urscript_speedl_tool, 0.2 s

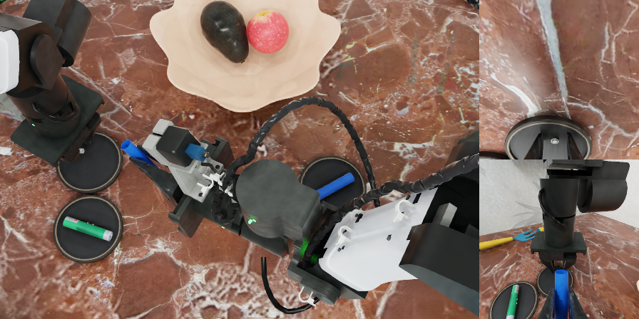R -114 602 228, -86 13 49, 49 0 87, 14. L -222 700 282, 0 100 -2, 50 2 86, 23. Camera 718, -1 94 35, 100 1 0

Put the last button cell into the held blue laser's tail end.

speedl(in_tool([0.000, 0.000, 0.000, 0.00, 0.00, 0.00]), a=5) # right
rq_move(237) # right
speedl(in_tool([-0.001, 0.007, -0.003, -0.03, -0.01, 0.00]), a=5) # left
rq_move(243) # left
